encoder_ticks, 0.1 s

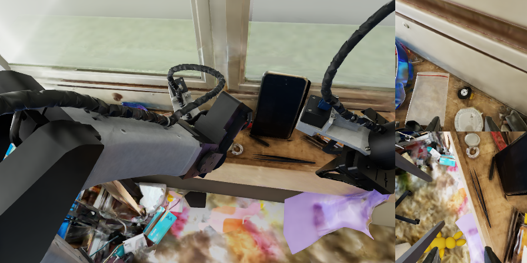R joints 8 79 60 -60 -25 -63, 253 -122 135, 11 45 -89, 96 -28 -3, 43. L joints -32 103 44 -4 -46 -52, 357 146 32, 66 43 -62, 53 -85 -2, 42. Camera 64 22 536, 47 16 -87, 17 -98 -9
2139,2950,2731,1368,1759,1332,43,1681,3217,2551,2005,1530,1456,42

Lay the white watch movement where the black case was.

2139,2950,2731,1368,1759,1332,44,1681,3241,2558,2021,1532,1456,42
